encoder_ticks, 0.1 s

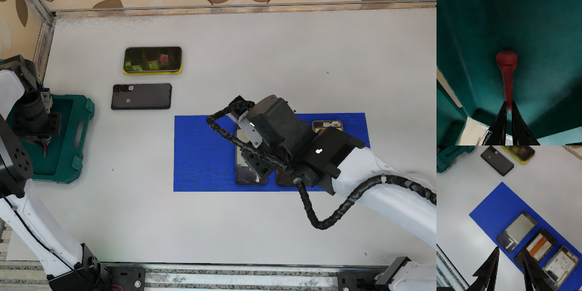R joints 47 87 65 -35 1 1, 270 -26 155, 40 39 -83, 71 -71 1, 36. L joints 22 124 89 -60 -17 13, 331 499 21, -20 24 -95, 12 -96 -26, 10. Camera -1 -5 847, 36 7 -93, 2 -100 -6
2577,3037,2791,1654,2063,2062,36,2300,3460,3058,1360,1852,2200,10

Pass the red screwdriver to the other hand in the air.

2574,3046,2803,1638,2044,2079,36,2298,3456,3067,1339,1855,2196,3
